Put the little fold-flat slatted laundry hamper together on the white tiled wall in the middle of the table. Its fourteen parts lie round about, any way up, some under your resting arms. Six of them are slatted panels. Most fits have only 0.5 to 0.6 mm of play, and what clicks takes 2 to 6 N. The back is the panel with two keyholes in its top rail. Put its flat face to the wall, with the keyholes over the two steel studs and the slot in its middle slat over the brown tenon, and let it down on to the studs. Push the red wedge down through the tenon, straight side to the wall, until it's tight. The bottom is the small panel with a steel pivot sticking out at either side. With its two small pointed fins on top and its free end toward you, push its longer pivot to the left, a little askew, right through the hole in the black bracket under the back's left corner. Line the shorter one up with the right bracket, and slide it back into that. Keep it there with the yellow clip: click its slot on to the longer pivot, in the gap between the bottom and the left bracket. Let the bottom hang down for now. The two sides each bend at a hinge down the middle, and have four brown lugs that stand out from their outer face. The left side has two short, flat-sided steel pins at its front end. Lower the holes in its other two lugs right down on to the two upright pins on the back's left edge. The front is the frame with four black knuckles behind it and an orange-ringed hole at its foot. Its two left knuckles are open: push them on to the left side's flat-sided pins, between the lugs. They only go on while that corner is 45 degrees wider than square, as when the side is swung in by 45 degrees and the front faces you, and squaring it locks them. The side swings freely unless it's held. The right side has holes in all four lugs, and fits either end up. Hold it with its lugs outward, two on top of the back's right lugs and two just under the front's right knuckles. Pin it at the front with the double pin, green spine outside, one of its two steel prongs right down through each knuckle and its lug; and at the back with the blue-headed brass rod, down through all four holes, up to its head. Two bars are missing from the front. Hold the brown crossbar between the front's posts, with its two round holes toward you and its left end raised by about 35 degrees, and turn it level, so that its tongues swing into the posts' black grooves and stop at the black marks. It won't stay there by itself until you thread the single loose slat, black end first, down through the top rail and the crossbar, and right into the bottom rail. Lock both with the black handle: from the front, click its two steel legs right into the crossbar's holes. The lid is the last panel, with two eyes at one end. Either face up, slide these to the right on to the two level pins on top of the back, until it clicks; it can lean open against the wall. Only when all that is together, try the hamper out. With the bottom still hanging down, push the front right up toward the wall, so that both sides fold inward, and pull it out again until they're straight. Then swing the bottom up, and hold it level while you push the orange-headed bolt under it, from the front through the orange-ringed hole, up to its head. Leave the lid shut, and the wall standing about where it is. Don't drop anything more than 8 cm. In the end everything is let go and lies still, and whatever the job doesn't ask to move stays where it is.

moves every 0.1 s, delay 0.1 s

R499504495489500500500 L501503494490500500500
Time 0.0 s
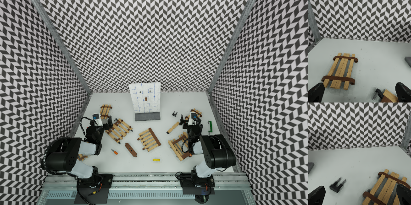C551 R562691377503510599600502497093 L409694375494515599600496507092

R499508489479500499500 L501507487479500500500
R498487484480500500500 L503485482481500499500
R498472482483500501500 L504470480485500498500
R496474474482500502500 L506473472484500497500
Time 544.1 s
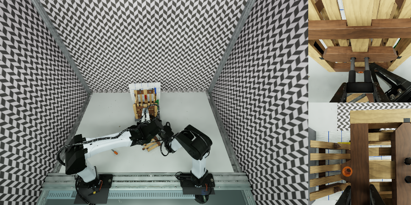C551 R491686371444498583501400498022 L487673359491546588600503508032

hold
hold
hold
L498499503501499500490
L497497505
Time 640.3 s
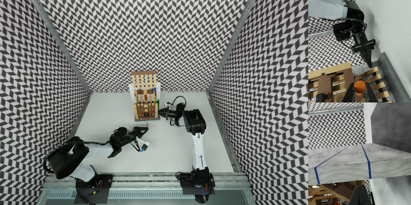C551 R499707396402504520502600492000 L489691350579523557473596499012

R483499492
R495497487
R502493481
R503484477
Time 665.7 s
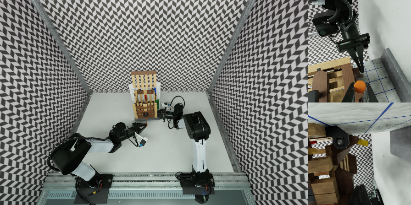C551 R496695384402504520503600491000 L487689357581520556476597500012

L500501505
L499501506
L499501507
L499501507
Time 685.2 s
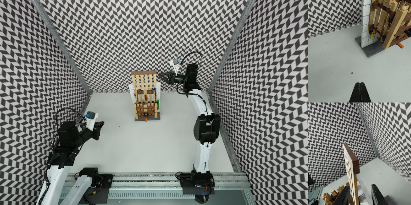C551 R508626408404499527524541588027 L428658342536544583592501460000

hold
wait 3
R492501499
R485502499499501500500
R484502500
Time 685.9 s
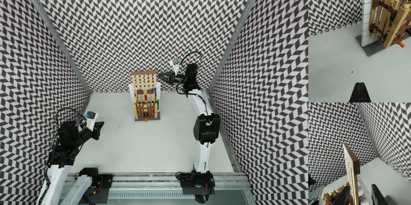C551 R506626408404499527524541588027 L428658342535544582592500460000

R485502500
R489502501
R492502502
R494502502
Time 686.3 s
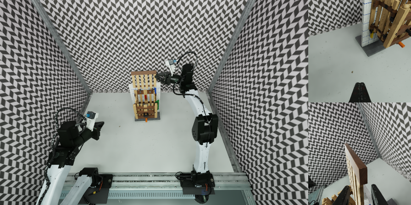C551 R501626407404499527524541588027 L428658342535544582592500460000

R493501502
R493501502
R492501501
R491501501
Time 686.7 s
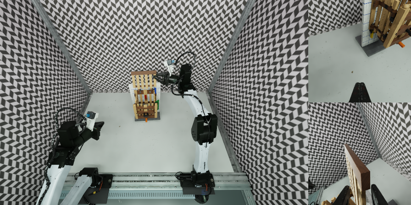C551 R499627407404499527524542588027 L428658342535544582592500460000

R494500502
R497500503
R500500503
R500500503
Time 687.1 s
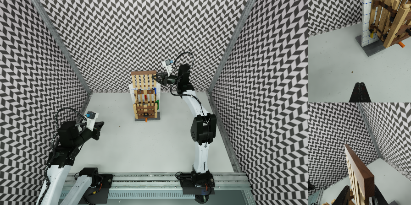C551 R497627407404499527524542587028 L428658342535544582592501460000

R500500503
R500500502
R500501502
hold
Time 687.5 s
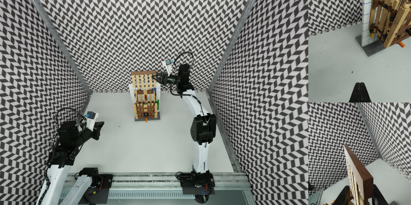C551 R497627407404499528525542587028 L428658342535544582592501460000

hold
hold
R501496492517500496500
R502493485534501491500
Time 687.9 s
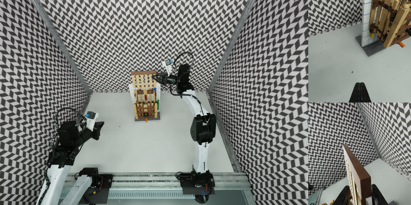C551 R497627408404499528525539588028 L428658342535544582592501460000

R502493477543501489500
R503488469546501489500
R503479465547500489500
R503476465548500490500
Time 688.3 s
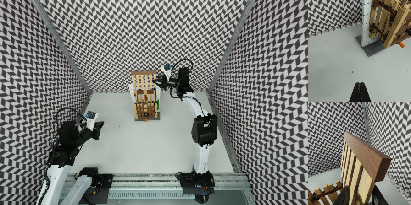C551 R498631403404501528528504596028 L428658342535544582592501460000

R503480467548500490500
R502487469546500489500
R503492471545500489500
R503495472544500489500
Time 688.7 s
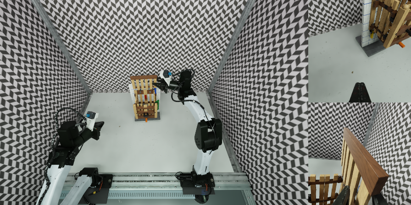C551 R498629396404500527525462589028 L428658342535544582592501460000

R504498471544500490500
R504499470545500490500
R504502470545500490500
R505504470545500490500
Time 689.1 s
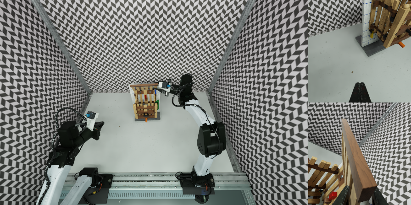C551 R499633389404500527519428567028 L428658342535544582592501460000

R505506472544500490500
R505508474542500490500
R505507478537500492500
R504507480533500493500
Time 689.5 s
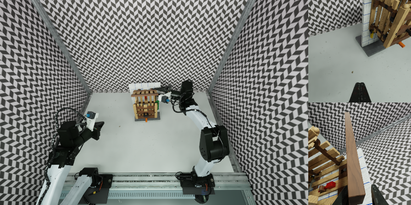C551 R500639383404500527510408538028 L428658342535544582592501460000

R504504482530500494500
R504503483528500494500
R504503485522500496500
R504504486516500497500
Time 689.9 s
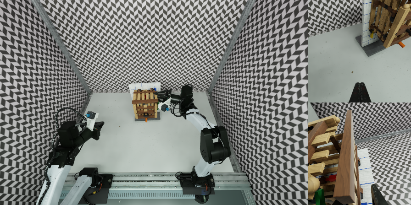C551 R500645381404501527504401516028 L428658342535544582592501460000

R503499488511500499500
R503494489508499500500
R502492490505499500500
R502492490503499500500
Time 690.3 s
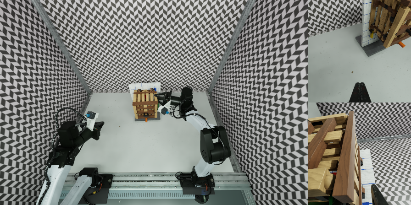C551 R500647380404500527502400509028 L428658342535544582592501460000

R502493490
R502493490
R502494491
R502496494
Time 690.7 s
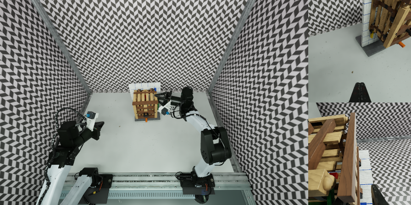C551 R501645379404500527502400506028 L428658342535544582592501460000

R501499497
hold
hold
hold
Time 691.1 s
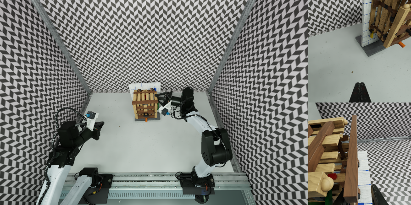C551 R501645378404500527502400506028 L428658342535544582592501460000

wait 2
R507500499
R514500498500501500500
R518500496
R520499495
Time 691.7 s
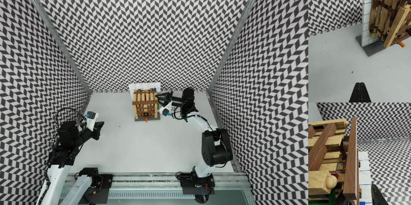C551 R503646377404500527502400507028 L428658342535544582592501460000

R520498494
R519499494
R517500495500499500500
R513501497
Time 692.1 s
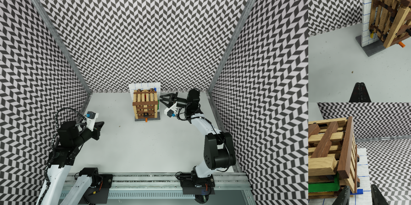C551 R510644375404499527502400506028 L428658342535544582592501460000

R508502498
R507503499
R508503499
R510502500
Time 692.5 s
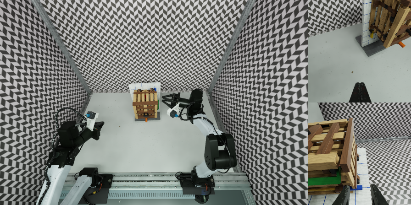C551 R512645374403500526502400506028 L428658342535544582592501460000

R510502500
R509502500
R506502500
R503502501
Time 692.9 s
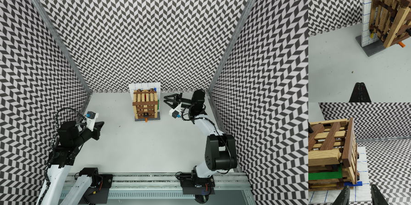C551 R515645374403499526502400506028 L428658342535544582592501460000

R502502502
R502502502
R502502502
R502502503
R501502503
R501501502
R501501502
R500501502
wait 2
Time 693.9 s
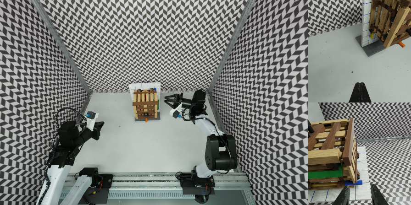C551 R515645373403499526502400506028 L428658342535544582592501460000

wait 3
R506501499500501500540 L500500500500500500540
R510502498500501500540 L500500500500500500540
R513502497500500500524 L500500500500500500540
R512500495 L500500500500500500531
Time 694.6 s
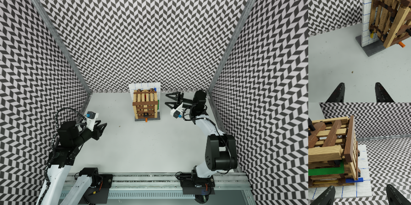C551 R518646374404500528502400507068 L428658342535544582592501460047

R507497494 L500500500500500500523
R506497493 L500500500500500500509
R506497492
R508497492
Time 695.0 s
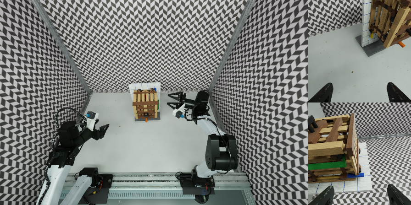C551 R520646374404500528503400507069 L428658342535544582592501460070

R508497492
R505496493
R502496493
R500496494
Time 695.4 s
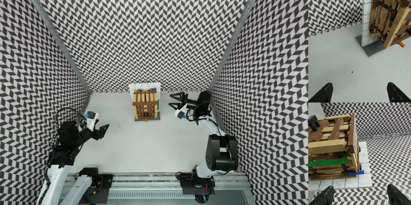C551 R523646373404499527503400507069 L428658342535544582592501460070

R500496494
R500496495
R500496495
R500497496
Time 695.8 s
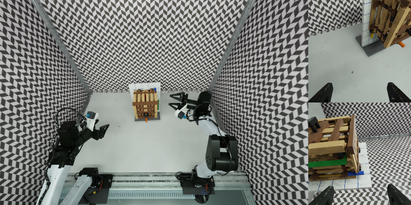C551 R522645373404499527503400507069 L428658342535544582592501460070

R500499498
hold
hold
hold
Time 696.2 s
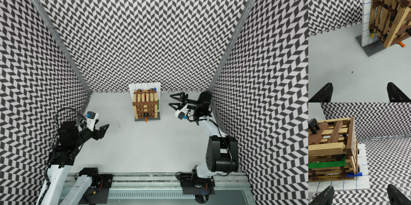C551 R522645372403499526502400506069 L428658342535544582592501460070

hold
hold
hold
hold
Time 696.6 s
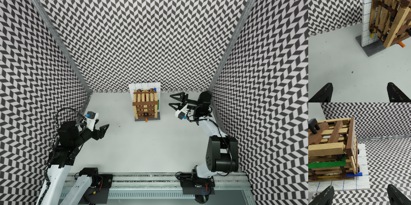C551 R522645372403499526502400506069 L428658342535544582592501460070

hold
hold
hold
hold
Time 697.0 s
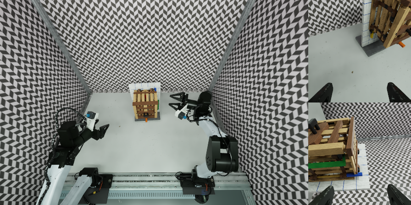C551 R522645372403499526502400506069 L428658342535544582592501460070

hold
hold
hold
hold
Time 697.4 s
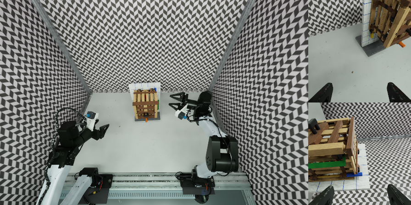C551 R522645372403499526502400506069 L428658342535544582592501460070

done
